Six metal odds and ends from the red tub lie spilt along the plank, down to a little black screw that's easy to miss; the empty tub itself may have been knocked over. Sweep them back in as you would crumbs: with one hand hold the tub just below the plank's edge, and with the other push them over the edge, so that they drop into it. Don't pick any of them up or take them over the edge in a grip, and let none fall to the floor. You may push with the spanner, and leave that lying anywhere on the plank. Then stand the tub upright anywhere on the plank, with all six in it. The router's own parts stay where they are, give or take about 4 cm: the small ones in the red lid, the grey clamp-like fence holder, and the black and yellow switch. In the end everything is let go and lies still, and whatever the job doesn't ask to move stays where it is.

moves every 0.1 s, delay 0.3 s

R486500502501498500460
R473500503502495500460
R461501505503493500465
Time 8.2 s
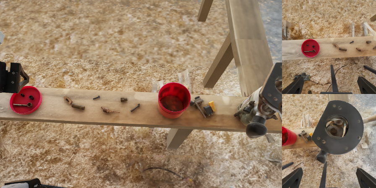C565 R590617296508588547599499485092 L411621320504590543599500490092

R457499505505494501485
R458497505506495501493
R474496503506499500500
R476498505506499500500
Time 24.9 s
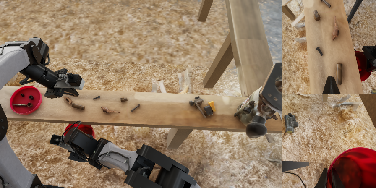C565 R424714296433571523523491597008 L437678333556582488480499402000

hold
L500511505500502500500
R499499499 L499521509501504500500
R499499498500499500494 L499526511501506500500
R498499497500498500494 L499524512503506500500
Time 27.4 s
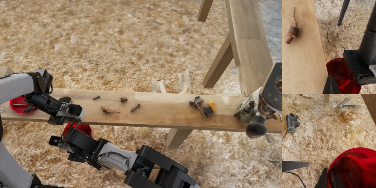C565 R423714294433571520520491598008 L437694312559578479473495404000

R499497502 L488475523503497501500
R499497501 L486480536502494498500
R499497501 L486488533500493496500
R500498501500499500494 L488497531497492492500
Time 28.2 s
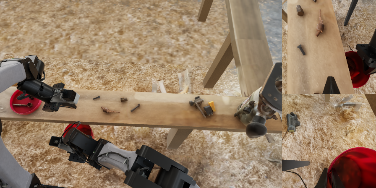C565 R423714294433571520520491598008 L433687328564576487479501402000

R500498500500494500494 L492500535496486483500
R501498500499493500494 L493502532496485482500
R502498502499493499494 L495502521496486484500
R502499503499493499494 L496500515496488486500
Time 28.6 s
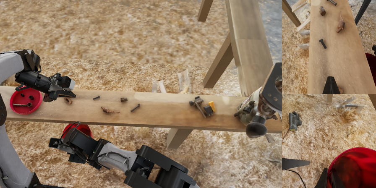C565 R423714293431571517514490598008 L431688340574567493489503401000

R502498504499494499494 L497505510498491491500
R501498504499494500494 L496511509499494495500
R502499502499493499494 L495516508500495497500
R502500502499493499494 L494520507500496499500
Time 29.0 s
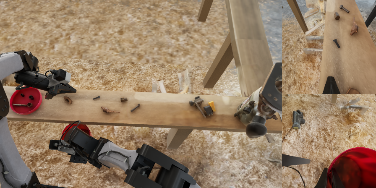C565 R423714292431571513508490599007 L431690344583556498498499400000

R502500502499493499494 L494516504501496500500
R502501502499493499494 L494511502501496500500
R503502502498493499494 L495510494501497501500
R503503502498493499494 L496510487500497501500
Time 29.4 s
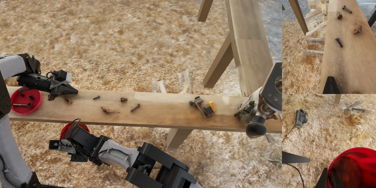C565 R423713292430571509502490599007 L432693344584553499500498400000

R503504502498495498494 L497510476500498503500
R503505502498496498494 L497510467500499506500
R503505501498498498494 L497511463501500507500
R503505501497498499494 L497511465502500508500
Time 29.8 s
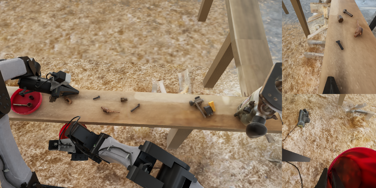C565 R423712292429571505496489599008 L433693342587549501502498400000

R504505502 L496510467503500508500
R503504502 L496510466503500508500
R502503502 L496510466504500508500
L495510466504500508500
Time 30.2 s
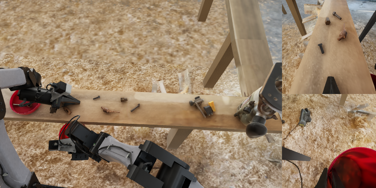C565 R423713292430571503494490599008 L436693330588548500503495400000

L495510470504500508500
L494509474504500508500
L493502484505501508500
L491495490504501508500
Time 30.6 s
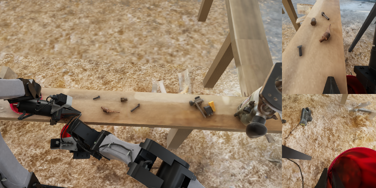C565 R424714293430572501494492599008 L438693319588548500503494400000

R499498500 L490489498504501508500
R499498500 L491485501504500506500
R499498500 L492485501502499505500
R499498500 L492486503501499504500
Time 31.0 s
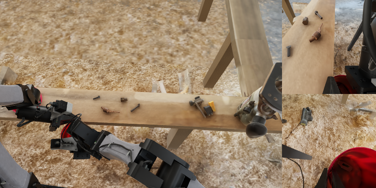C565 R424714292431572501494492600008 L437692315586550500502497400000

R499498500 L491486504501499504500
R499498500 L491486505501499504500
R499498501 L492486505502499504500
R499498501 L492486504502499504500
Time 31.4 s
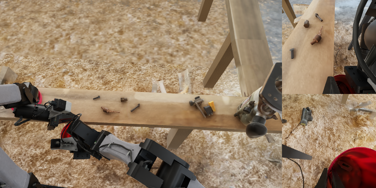C565 R424714292431572501494492600008 L437689316586551500502497400000

R499498501 L492488504502499504500
R499498501 L492490503502499504500
R499498500 L492492502502499504500
R499498501 L492493501502499504500
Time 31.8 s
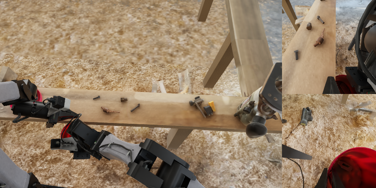C565 R424714292431572501494492600008 L437687317586551500502497400000

R499498501 L492494502502499504500
R500498501 L492494502502499505500
R499498501 L493495502502499504500
R499498501 L496497501
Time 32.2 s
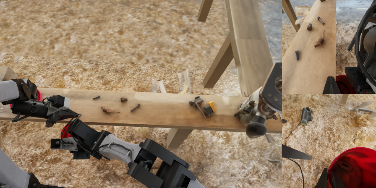C565 R424714292431572501494492600008 L437686317586551500502497400000

hold
hold
hold
hold
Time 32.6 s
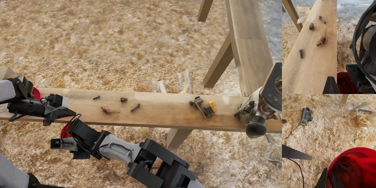C565 R424714292430572501494492599008 L435685318584554502503500400000

hold
R507499500501501500494 L514500505500503500500
R514499500501502500494 L528499510500505500500
R519499499 L539499516501508500500
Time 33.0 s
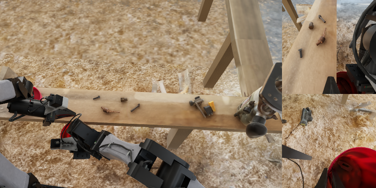C565 R424714293430572501494492599008 L435685318584554502503499400000

R519491501501503500494 L546500520502509499500
R511477508503503503494 L540501522503507498500
R507468512504504506494 L539504522502507498500
R506468512504504506494 L542507521500509497500
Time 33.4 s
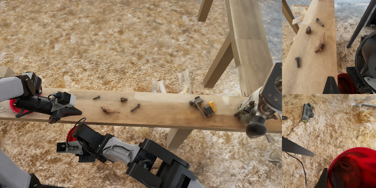C565 R431722289434575499494496600008 L446683320583556494494498400000

R508474510504504505494 L541508519500509497500
R511480508503504503494 L543509518500512497500
R514482507502504502494 L543510516499514497500
R513482507502504502494 L537510513499513497500
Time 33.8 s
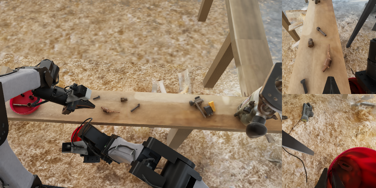C565 R434718290432573502495494600007 L456683326581557487485499401000

R514480508502504503494 L529511503497512497500
R515479508503504504494 L520512496496512497500
R517479508503505504494 L513521495497509497500
R518480508503505503494 L510530493497507497500
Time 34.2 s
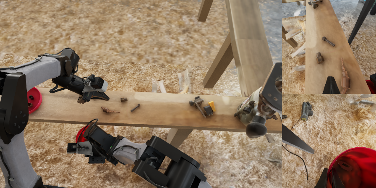C565 R440719289432574503497494600007 L467684332579557478472501404000

R518480508503505503494 L507534490497505498500
R518480508503505503494 L507536492498504498500
R518481508502505503494 L507529492500503497500
R519482508502505503494 L507524491501503497500
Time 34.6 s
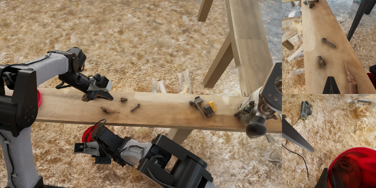C565 R446718289432574505500494600007 L468689332578556473469497405000

R519483507502505503494 L506519484501503497500
R520484506502505503494 L505517478501503497500
R512484506502503503494 L505514468501503497500
R505483506502503503494 L504510464503503498500
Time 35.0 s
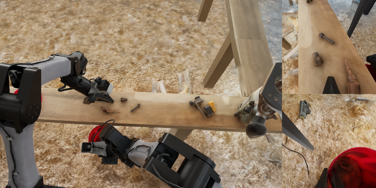C565 R452718289432573507503493600007 L468692331578556472468497405000

R500483507503502503494 L502510459504503499500
R499484505502502503494 L502510460504503500500
R500485504502502502494 L501509466505503500500
R501487503 L502509472505503500500
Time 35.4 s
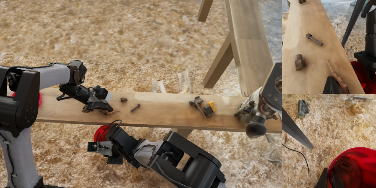C565 R455717290432573508504493600007 L468693321579553470468495405000

R501488504 L502503481504502500500
R500493504 L503496488504502500500
R500498503 L504490496504502500500
R500498502 L504488500503502500500
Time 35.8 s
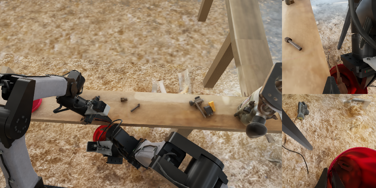C565 R455714290431572510505492600007 L467693311579553470467496406000

R500498502 L504489500
R500498501 L504490500
L505489501
L505489501
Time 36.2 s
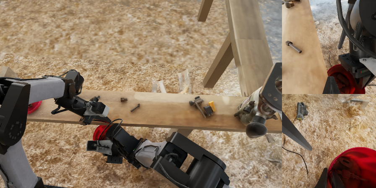C565 R456714291431572510506491599007 L467690312579554472467498406000

L505489502
L504489502
L504491501
L504494499
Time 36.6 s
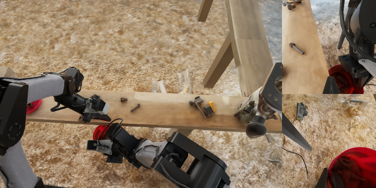C565 R456714291431572511506491599007 L467687313579555471467497406000

L504496498
L504498499502502499500
L504498499503502499500
L504498499503502499500
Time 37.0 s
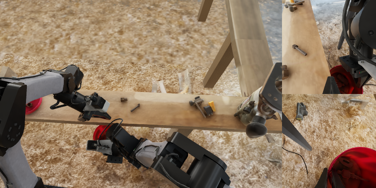C565 R456714291431572511506491599007 L467686313579554471467496406000

L504498499503502499500
L503499499
hold
hold
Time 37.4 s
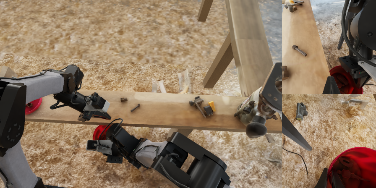C565 R456714291431572511506491599007 L468685313578555471467497406000

hold
R497500500500499500494 L496500515501499499500
R495501500 L491500529501497498500
R495500500 L491500529500497498500
R493500500500498500494 L486507530496496499500
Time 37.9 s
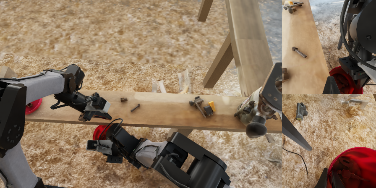C565 R456714291431572511506491599007 L468685313578555471466498406000

R491500500 L484512528492495499500
R490500501500497500494 L484511532491495499500
R490501501500497500494 L482512534492493498500
R491504499499497499494 L482513534491492497500
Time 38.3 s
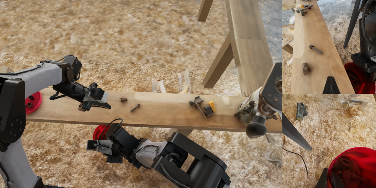C565 R455713291431571511506491599007 L467683326580555476468506405000

R492507497498496498494 L483514531491492496500
R492509496498496497494 L486517527490491495500
R492511495498495497494 L489518522490491495500
R492513493497495497494 L493522511490493495500
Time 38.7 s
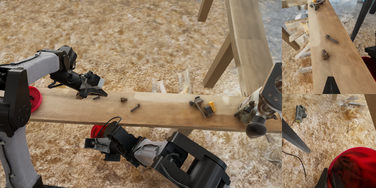C565 R453711293429570512507490599007 L462684339582554481474506404000

R490513493498494497494 L496527505491494496500
R488513493498493498494 L497529502492495496500
R487514493499493498494 L497531502493496496500
R486514492499493499494 L497528498493496496500
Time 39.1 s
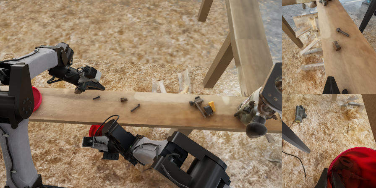C565 R452710294430571511506490599007 L460688344583553483478504403000

R485514491499492499494 L497524495494496497500
R485514491499492499494 L496517489494496497500
R484514491499492499494 L496515482494496497500
R487514490499492499494 L495512472494497498500
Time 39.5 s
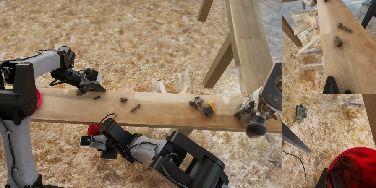C565 R450710294430571511505490599007 L460693345584552484479504402000

R490514490498493499494 L493513463495498501500
R492514490498493499494 L492512460496498502500
R492514490498494500494 L492512460498498502500
R492514490499494500494 L492512462499498503500
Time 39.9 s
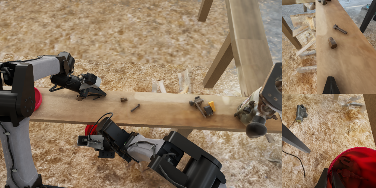C565 R448710295431571510504490599007 L460693337586547483480501402000

R492514490499494500494 L493512462499498503500
R495514491499495499494 L493511463499498503500
R499512493498497499494 L493511463498498503500
R502508497 L493511467498499503500
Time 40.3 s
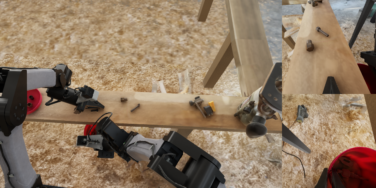C565 R446711293430571507500490600007 L459693323587547483481501402000

R502504500 L493511471498499503500
L494503480498499503500
R501500502 L494495486498498503500
R501500502 L496490496499498503500
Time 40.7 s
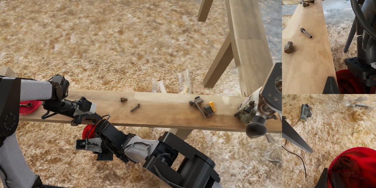C565 R446713292430571504497492600007 L458693313587547484481501402000

R501500502 L497487499498498502500
L497490499495498501500
L496492499493498501500
L497492501493498501500
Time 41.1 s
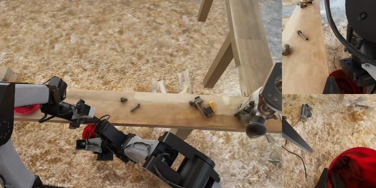C565 R446713292430571504497492600007 L458690313586549486481505402000

L497491502495498501500
L497490502495498501500
L497490502495498501500
L497492502496498501500
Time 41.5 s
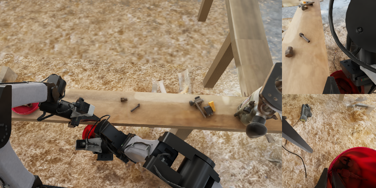C565 R446713292430571504497492600007 L458688313586549485481503402000

L497495501496498501500
L497497500495498501500
L497498500495498501500
L497499500496498500500
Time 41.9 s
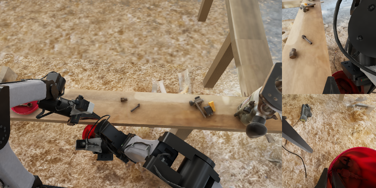C565 R446713292430571504497492600007 L458685314586549485481503402000

L497499500496498500500
L498500499496499500500
L498500500497499500500
hold
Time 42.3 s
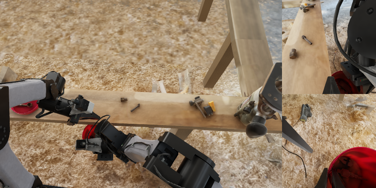C565 R446713292430571504497492600007 L458685314586549484481502402000

L499502500
L499502500
L500502499
L500502500
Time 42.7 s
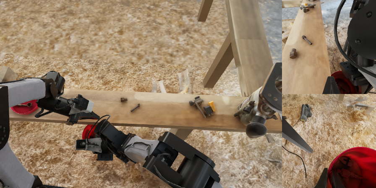C565 R446713292430571504497492600007 L457684314586549484481500402000

L500502500
L500502500
L500502500
L500502500
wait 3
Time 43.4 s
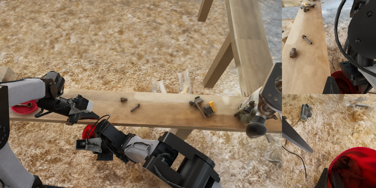C565 R446713292430571504498492600007 L457685314586549484482499402000

hold
R506500500 L510500510
R512500499 L520499521500502500500
R516500498 L529499530501503500500
R521500498 L535499534502505500500
R518495500 L531499528502504499500
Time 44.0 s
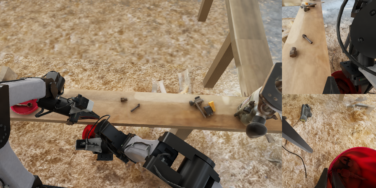C565 R446714292430571504498492600007 L458685316586549484483497402000

R513488502503499503494 L530500528501504499500
R510482502504498505494 L531500529501504499500
R508479502504497505494 L530500526501504499500
R508476502504497505494 L532500524499505499500
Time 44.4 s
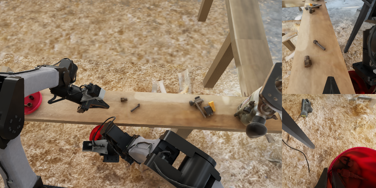C565 R453719290434575503500495600007 L468685328584550480478499403000

R507474502504497506494 L532502522498506499500
R507475501504497506494 L529503520497506500500
R509476500504497506494 L526504513497507500500
R512478499503496506494 L522504508496508500500
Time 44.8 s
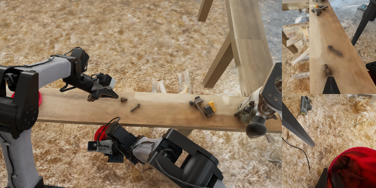C565 R457720291435576504500495600007 L476685338584550478474502404000

R514478499503496506494 L515513502497506500500
R514478500503496506494 L509521495498505500500
R514477500503496506494 L505526489498504500500
R513478498503496506494 L505527491499503499500
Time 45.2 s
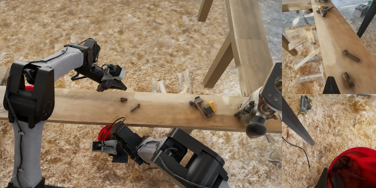C565 R462719290435576504500495600007 L482687346582550473469500405000

R514478498503496506494 L505522490501503499500
R514479497503496506494 L506516489502503498500
R508480498503496506494 L505511484503503499500
R502480498504496506494 L503511478503503500500
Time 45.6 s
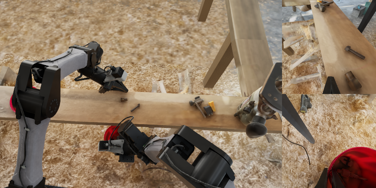C565 R468719290434575504500495600007 L482693344582549471468496405000

R497480498504496506494 L501511468504503502500
R497480497503496506494 L499511461504503504500
R498481497503496505494 L500511457505504505500
R498481497502496505494 L500511458505503505500
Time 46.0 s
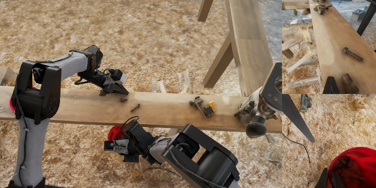C565 R470718291434575505501494600007 L482693340585544471469497405000

R497483498502497505494 L500511459505503505500
R497489500502498504494 L499511460505502505500
R500497499 L499510460505502505500
R502502499 L498510460505502506500
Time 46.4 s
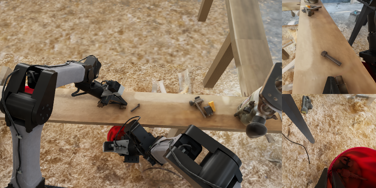C565 R470714290431573504498492600007 L481693327585544469468496405000

R502502500 L499510464505502506500
R501502501 L499510468506502505500
L499503479506502505500
L499496486505501505500
